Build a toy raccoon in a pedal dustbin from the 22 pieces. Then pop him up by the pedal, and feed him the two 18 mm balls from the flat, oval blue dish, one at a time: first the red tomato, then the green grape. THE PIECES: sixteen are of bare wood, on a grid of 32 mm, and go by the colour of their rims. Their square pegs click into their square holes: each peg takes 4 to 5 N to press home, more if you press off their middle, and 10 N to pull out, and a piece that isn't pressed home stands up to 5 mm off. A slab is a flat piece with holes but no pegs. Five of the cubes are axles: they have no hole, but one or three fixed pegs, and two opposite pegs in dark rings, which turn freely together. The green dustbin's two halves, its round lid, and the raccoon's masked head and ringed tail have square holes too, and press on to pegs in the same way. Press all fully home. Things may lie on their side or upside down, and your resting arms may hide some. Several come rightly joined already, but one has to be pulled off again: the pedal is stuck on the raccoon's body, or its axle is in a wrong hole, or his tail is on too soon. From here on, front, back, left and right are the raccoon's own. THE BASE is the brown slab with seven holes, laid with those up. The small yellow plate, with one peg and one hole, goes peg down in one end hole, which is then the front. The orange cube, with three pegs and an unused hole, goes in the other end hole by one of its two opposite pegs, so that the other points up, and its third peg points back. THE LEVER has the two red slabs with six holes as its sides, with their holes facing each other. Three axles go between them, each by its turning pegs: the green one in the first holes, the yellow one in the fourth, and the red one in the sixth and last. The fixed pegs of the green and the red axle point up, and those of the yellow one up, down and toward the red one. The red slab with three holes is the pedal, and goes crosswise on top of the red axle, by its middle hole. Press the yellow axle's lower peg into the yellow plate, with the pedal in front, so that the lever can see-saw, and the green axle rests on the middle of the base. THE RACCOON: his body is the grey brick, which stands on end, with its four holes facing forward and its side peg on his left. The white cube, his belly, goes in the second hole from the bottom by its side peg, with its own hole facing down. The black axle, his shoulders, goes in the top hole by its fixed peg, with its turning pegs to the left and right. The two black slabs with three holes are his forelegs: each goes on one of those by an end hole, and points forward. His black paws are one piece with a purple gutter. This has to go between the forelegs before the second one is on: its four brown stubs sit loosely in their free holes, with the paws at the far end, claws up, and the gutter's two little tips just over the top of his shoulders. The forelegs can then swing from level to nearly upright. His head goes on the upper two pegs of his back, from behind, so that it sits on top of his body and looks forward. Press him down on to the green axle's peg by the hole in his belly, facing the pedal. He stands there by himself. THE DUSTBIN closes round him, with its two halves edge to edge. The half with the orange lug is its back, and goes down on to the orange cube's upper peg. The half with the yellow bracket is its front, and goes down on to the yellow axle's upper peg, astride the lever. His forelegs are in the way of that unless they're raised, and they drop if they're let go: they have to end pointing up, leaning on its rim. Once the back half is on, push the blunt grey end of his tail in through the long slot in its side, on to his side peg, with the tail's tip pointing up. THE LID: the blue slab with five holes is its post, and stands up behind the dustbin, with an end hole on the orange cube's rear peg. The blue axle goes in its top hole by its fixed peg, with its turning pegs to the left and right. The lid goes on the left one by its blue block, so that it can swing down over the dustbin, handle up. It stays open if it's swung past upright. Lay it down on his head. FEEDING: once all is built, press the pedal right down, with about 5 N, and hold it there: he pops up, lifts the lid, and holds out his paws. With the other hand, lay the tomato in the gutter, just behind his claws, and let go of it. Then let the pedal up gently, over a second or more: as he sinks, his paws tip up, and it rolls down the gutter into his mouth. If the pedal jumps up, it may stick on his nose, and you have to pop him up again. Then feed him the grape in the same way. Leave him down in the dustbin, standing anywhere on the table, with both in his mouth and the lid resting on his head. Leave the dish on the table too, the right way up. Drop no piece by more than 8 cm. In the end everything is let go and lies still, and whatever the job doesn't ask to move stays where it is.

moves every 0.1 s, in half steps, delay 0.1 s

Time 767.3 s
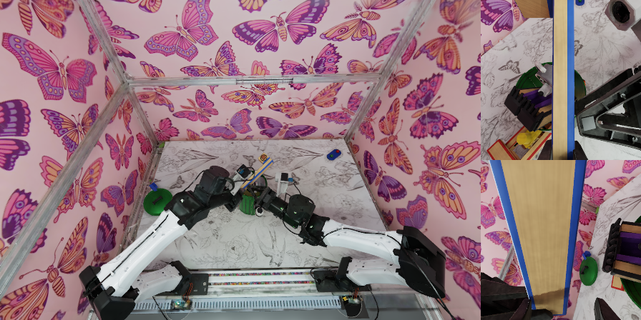C552 R505659348424503565528592528050 L499657346556562556565510424015

R488478516503500510500 L506502492499508498490
R491478513503500510500 L510502491499508498490
R495478510503500510500 L512502486498510499490
R496478507503500510500 L514502485498512499490
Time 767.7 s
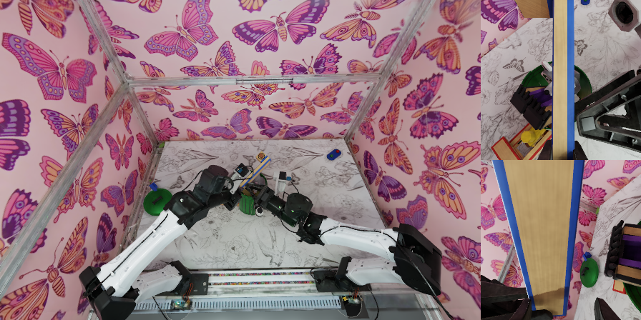C552 R503659349424503565528592528050 L498657347554562557566510426015

R496478507503500510500 L514502485498512499490
R496478507503500510500 L514502485498512499490
R496478507503500510500 L514502485498512499490
R496480507503500510500 L514504485498512499490
R496480507502498508500 L514504485498512499490
R498480507502498508500 L514504485498512499490
R500480506502500508500 L516504483498512499490
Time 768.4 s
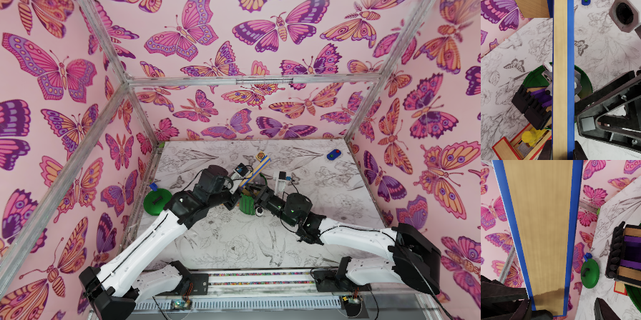C552 R503659349424503565527592528050 L498657347554561558567511426015

R499482504502500508500 L516506483498512499490
R499482504502500508500 L516506483498512499490
R499482504502500508500 L516506483498512499490
R499482504502500508500 L516506483498512499490
R497484505502498506500 L516506483498512499490
R499484504502498506500 L513508481496512499490
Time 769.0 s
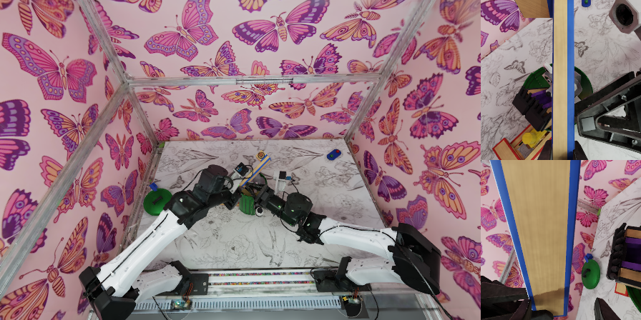C552 R503658349424502565527592528050 L498656348554561558567511426015

R497486503502498506500 L513508481496512499490
R497486503 L513508481496512499490
R497486503 L513508481496512499490
R497486503 L513508481496512499490
R497486503 L513508481496512499490
R497486503 L513508481496512499490
R497486503 L513508481496512499490
R497486503 L513510481496512499490
R497486503 L513508481496512499490
R497486503 L513510481496512499490
R497486503 L513510481496512499490
R497486503 L513510481496512499490
R497486503 L513510481496512499490
R497486503 L513510481496512499490
R497486503 L513510481496512499490
R497486503 L513510481496512499490
R497486503 L513510481496512501490
R497486503 L513510481496512501490
R497486503 L513510479496512499490
R497486503 L513510481496512499490
R497486503 L513510481496512501490
R497486503 L513510481496512501490
R497486503 L513510481496512501490
R497486503 L513510479496512499490
R497486503 L513510479496512499490
R497486503 L513510481496512501490
R497488503 L513510481496512501490
R497488503 L513510479496512499490
R497488503 L513510481496512499490
R497486503 L513510479496512501490
R497488503 L513510479494512502490
R497488503 L513510479494512502490
R497488503 L513510479496512501490
R496488501 L513510479496512501490
R496488501 L513510479496512501490
R497488503 L513510479494512502490
R497488503 L513510479494512502490
R497488503 L513510479496512501490
R497488503 L513510479496512501490
R497488503 L513510479494512502490
R497488503501498504460 L513510479494512502490
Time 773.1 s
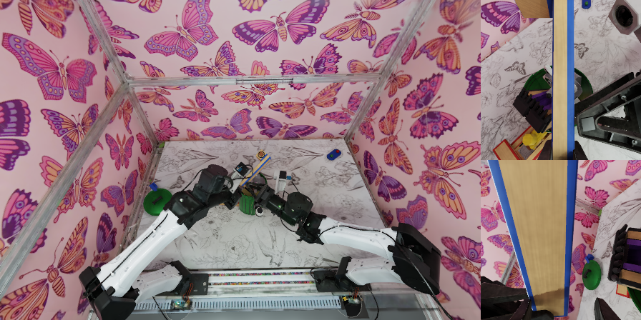C552 R503658350424502565526592529050 L498656348555560558567511426015

R497488503501498504460 L513510479496512501490
R501500504498502501468 L513508479496512499490
R507516508495504497489 L512504478496512499490
R507522510494506495500 L512504478496512499490
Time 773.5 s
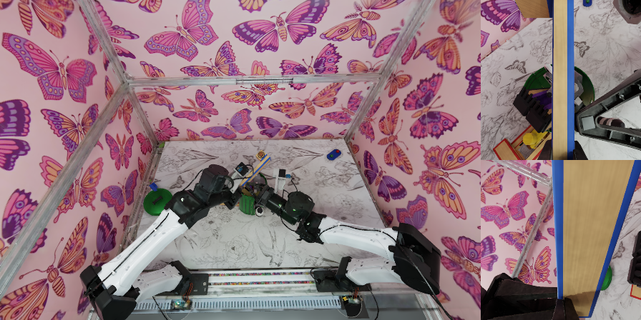C552 R502653348422496562521592532001 L498657348554561558567511427015

R507522510494506495500 L512504478496512499490
R507522510494506495500 L512504478496512499490
R507522510494506495500 L512506478496512499490
R507522510494506495500 L512504478496512499490
R507522510494506495500 L512504478496512499490
R507520510494506495500 L512504478496512499490
R507522510494506495500 L512506478496512499490
R507522510494506495500 L512504478496512499490
R507522510494506495500 L512506478496512499490
R507520510494506495500 L512504478496512499490
R507522510494506495500 L512504478496512499490
R512522505494506495540 L512506478496512499490
R515522500494506495540 L512504478496512499490
R517520495494504495540 L512506478496512499490
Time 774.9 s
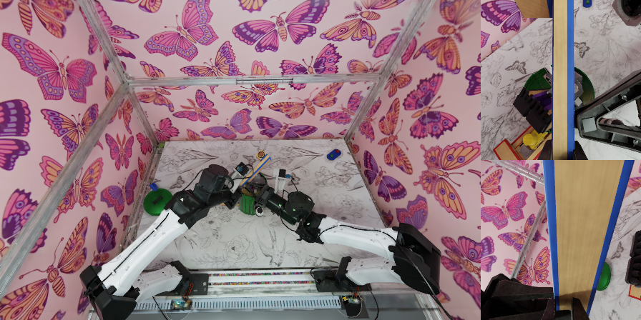C552 R502654349423497563522592531026 L499656348556560557566510425015

R517512487498500499530 L501510489497506503490
R521514485497500497522 L480510510500492506490
R524516484497500497508 L476510516502488506490
R521518487 L474510516502486508490
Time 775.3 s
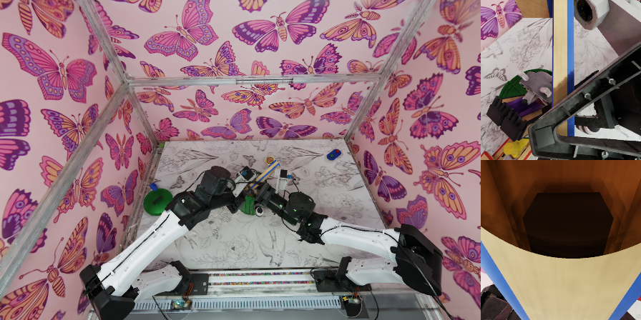C552 R503654349423497564522592531068 L503656343563560549558506419015

R515522489494500495500 L472510519502486508490
R512526490494500495500 L471510521503484510490
R510528493494500494500 L469510522503484510490
R511528495494502494500 L469510522503482510490
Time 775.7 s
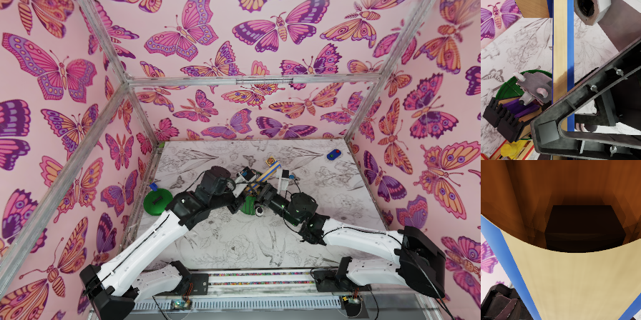C552 R504653348423496564522592532068 L504656342564560548557505418015

R511528495494502494500 L470510524503482510490
R511526495494502494500 L470510524503482510490
R510526493494500494500 L470510524503482510490
R510526493494500495500 L470510524505482509490
R510524493494500495500 L470510524505482509490
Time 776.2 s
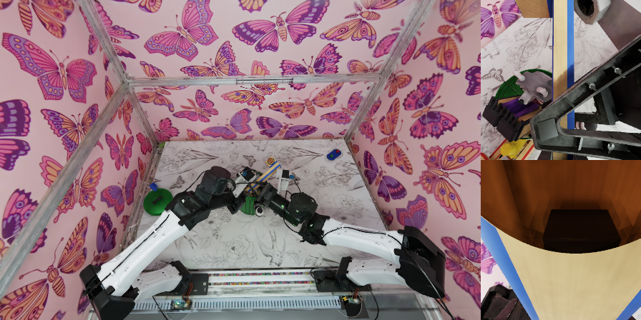C552 R505653348424496564522592531068 L504656342564560548557505418015

R510524493494500495500 L470510524505482509490
R510524493494500495500 L470510524505482509490
R510524493494500495500 L470510524505482509490
R510524493494500495500 L472510523504484507490
R508522493496500495500 L476508518502486508490
R505514496 L479508515502488506490
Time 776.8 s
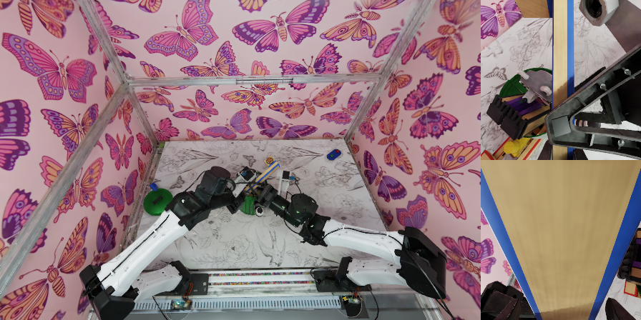C552 R505655348423498564523593530068 L503656343562560550559507419015

R504508499 L483506512502490506490
R502504499 L485506511501492504490
R502504499 L486506510501492504490
R501504498 L486506510501492504490
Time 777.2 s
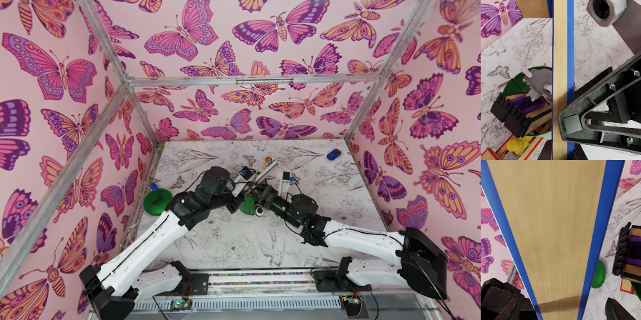C552 R506656347423499564524593529068 L502657344561561551559507420015

R502504499 L486506510501492504490
L486506510501492504490
R502504499 L486506510501492504490
L488506508501494504490
R502504499 L488506508501494502490
L490506507501494502490
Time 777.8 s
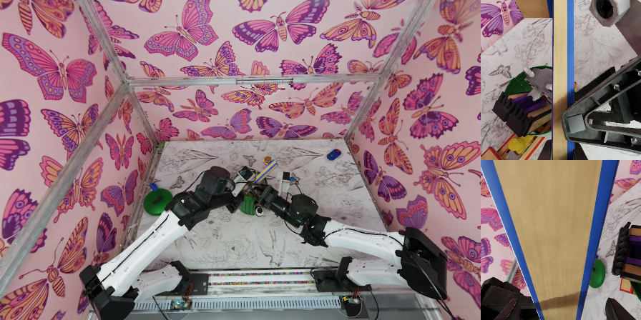C552 R506656347423499564524593529068 L502657344560561552560508421015

L490504507
L492504507
L492502507
R496500501499502498500 L492502507
R493498504499504496500 L492502507
R490498507499506496500 L492502507
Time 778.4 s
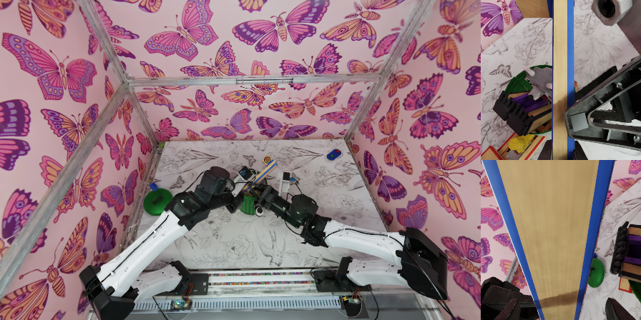C552 R506656347424500565524593529068 L502657344560561552560508421015

R486492508499506498500 L492504507
R485486507 L492502507
R485486507 L495502504
R487490506 L497502503
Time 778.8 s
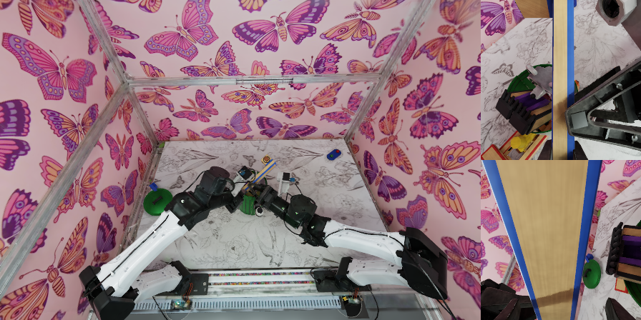C552 R506657348425502566526593527068 L501657344559561553561509421015

R487492506 L497502503
R487492504
R487490504
R487490504
R487490504
R487490504
R487490504
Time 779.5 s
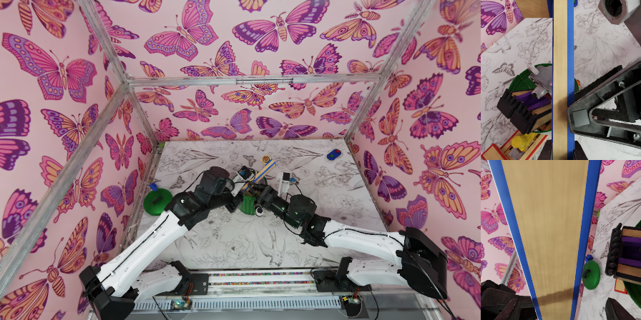C552 R506657348426502567527592527068 L501657345559561553562509422015

R489492504
R494496502
hold
hold
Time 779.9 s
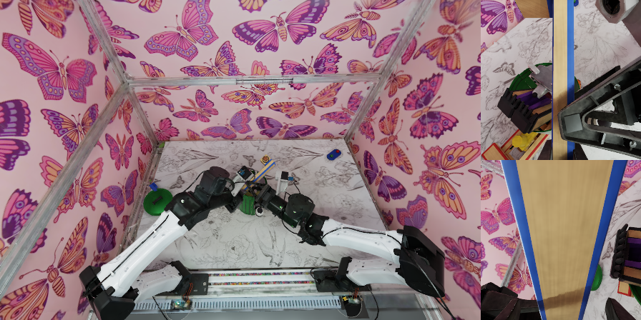C552 R504656349426502567526593527068 L500657345558561553562509422015

hold
R494498502
R489498505
R491498505
R495496504
R498494501
R498492501
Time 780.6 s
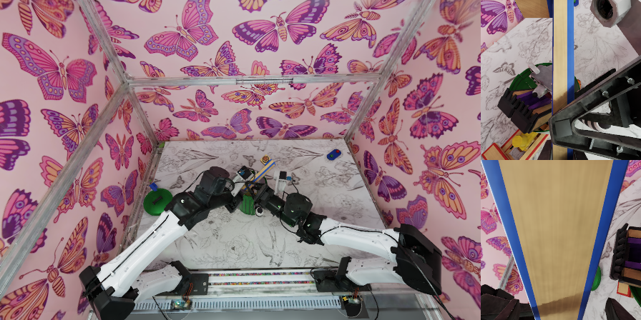C552 R503657349426502567527592527068 L500657345558561553562509422015

R500492500
R500492500
R500494500
R500494500
R500494500
R500494500
R500494500
R500494500
R500494500
R500494500
R500494500
R500494500
R500494500
R500494500
R500494500
R500494500
R500496500
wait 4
R500498500500500500460
R500500500500500500460
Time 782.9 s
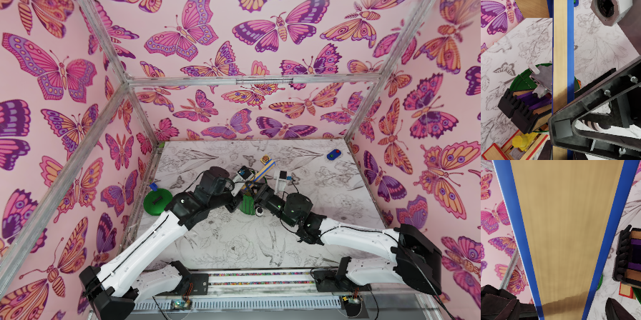C552 R503656349426501567527592528059 L500657345558561553562509422015

R500500500500500500460
R501502502499500498469
R501502502499500498469
R501502502499500498470
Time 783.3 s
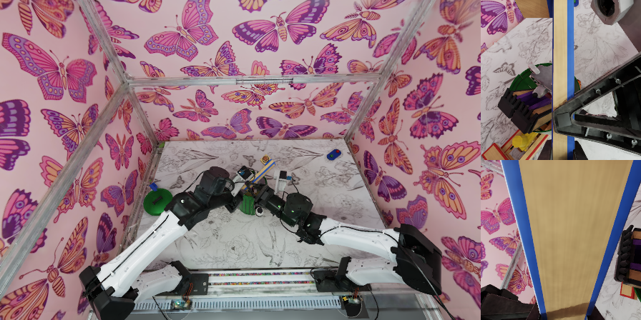C552 R503656349426501567526592528031 L500657345558561553562509422015

hold
hold
hold
hold
hold
R501504502
hold
hold
hold
hold
hold
R500504500
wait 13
L500500500498500501517
L500500500498500501517
L500500500498500501515
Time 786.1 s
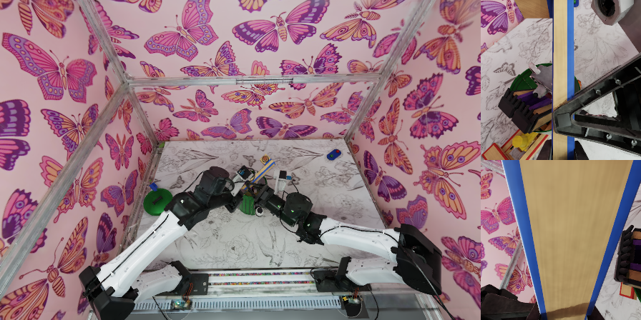C552 R503656349426503567528592527031 L500657345558561553562509422023

R500490500
R500486500502500506490 L499496498
R500486500502500506490 L499496498
R500486500502500506490 L498496499
R500486500504500507490 L498496499
R500486500504500507490 L499496498
R500486500504500507490 L498496499
R500484500504500507490 L499496498
R500484500504500507490 L499496498
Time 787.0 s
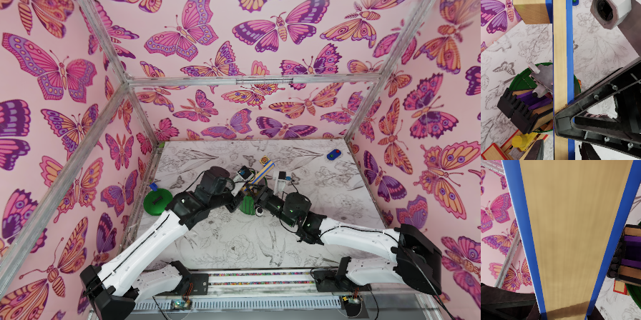C552 R503658349426505567529592526031 L501658345558562553562509422031

R500486500502500506490 L499496498
R500488500 L498496499
R500490500 L498496499
R500490500 L499496498
R500490500 L499496498
R500488500 L499496498
R500488500 L498496499
R500490500 L498496499
R500490500 L498498499
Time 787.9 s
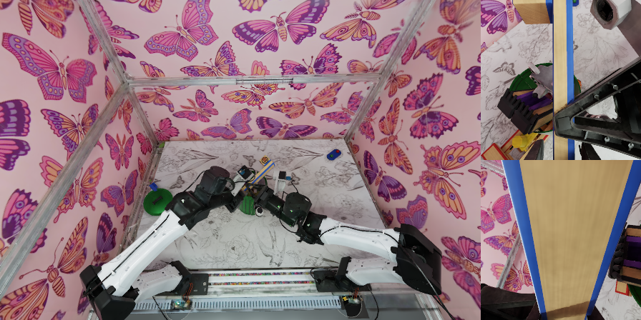C552 R503657349426504567528592526031 L501658345558561553562509422031

R500490500
R500490500
R500490500
R500490500
R500492500
